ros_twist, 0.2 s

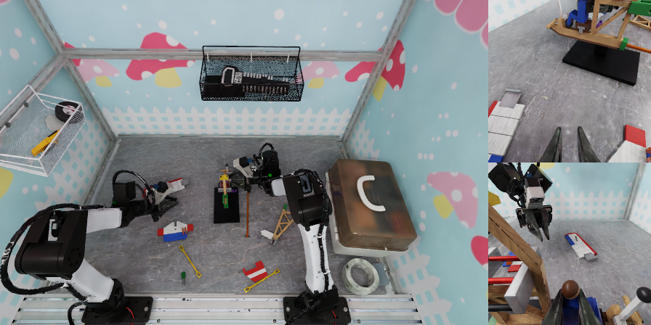R 425 -16 104, -4 100 -9, 100 4 0, 15. L 344 181 69, 46 -75 -47, -86 -52 -1, 16. Camera -117 -75 883, 63 -1 -78, 0 -100 1

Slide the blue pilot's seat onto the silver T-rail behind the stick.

right_twist: {linear: {x: 0.000, y: 0.000, z: 0.000}, angular: {x: 0.00, y: 0.00, z: 0.00}}
right_gripper: {position: 0.000}
left_twist: {linear: {x: 0.000, y: 0.000, z: 0.000}, angular: {x: 0.00, y: 0.00, z: 0.00}}
left_gripper: {position: 0.017}
